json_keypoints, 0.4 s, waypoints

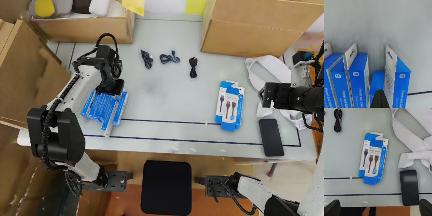R 277 -314 315, 46 -1 -89, -2 -100 0, 94. L 361 237 91, 11 -2 -99, -18 -98 -1, 0. Camera 45 20 817, 33 1 -94, 5 -100 0
{"right": {"points": [221.1, -313.7, 421.2, 278.1, -257.5, 315.2, 275.6, -371.4, 314.7]}, "left": {"points": [347.9, 238.5, 210.2, 359.3, 226.8, 90.9, 362.9, 246.5, 91.0]}}

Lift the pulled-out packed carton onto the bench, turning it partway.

{"left": {"points": [184.4, 284.7, 207.7, 217.0, 240.3, 96.9, 227.9, 299.2, 92.8]}}
